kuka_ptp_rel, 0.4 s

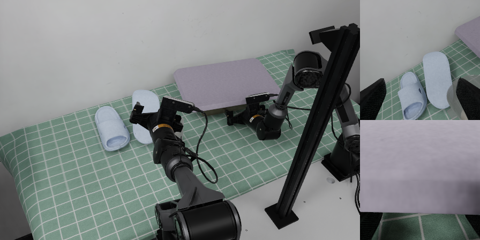R joints 53 124 -37 65 -65 -8, 353 -143 23, 90 -18 -40, -19 -98 1, 100. L joints -10 45 -16 22 -10 4, 276 237 238, 95 -19 -26, -29 -86 -43, 85. Camera -393 477 872, 65 -32 -69, -44 -90 0

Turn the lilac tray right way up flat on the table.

R: PTP_REL {A1 -13.12, A2 -1.50, A3 6.50, A4 -22.41, A5 -1.49, A6 4.46}
L: PTP_REL {A1 0.30, A2 14.06, A3 -8.66, A4 13.06, A5 -8.76, A6 -0.42}
L: GRIP(71.6)
